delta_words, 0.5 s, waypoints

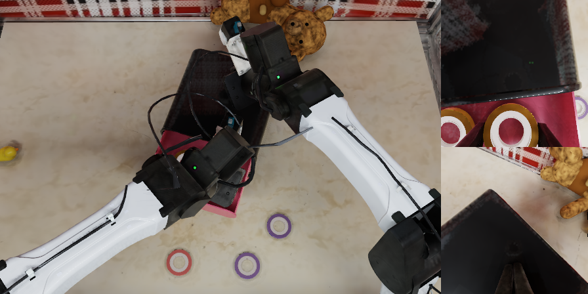R 38 688 424, -34 74 58, 86 0 51, 0. L 3 729 244, 20 88 44, 90 0 -43, 51. Camera 885, 1 93 37, 100 -1 0

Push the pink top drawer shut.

R right 3 down 15 near 4 tipnear 2 tipright 1 L up 1 tipaway 0 open 15
